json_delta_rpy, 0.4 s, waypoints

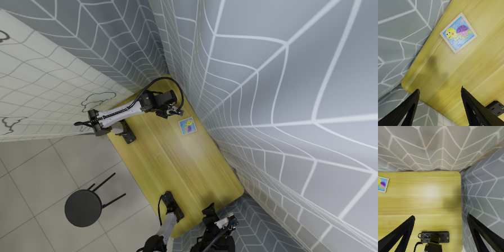R 272 -354 311, 47 -1 -88, -1 -100 1, 92. L 342 236 173, 20 -12 -97, -79 -60 -9, 73. Camera 368 55 1078, 2 3 -100, 84 -54 0

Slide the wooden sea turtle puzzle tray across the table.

{"left": {"position": {"x": 38.1, "y": -49.9, "z": -77.7}, "rotation": {"roll": 5.5, "pitch": 6.3, "yaw": -29.5}, "grip": 0.78}}
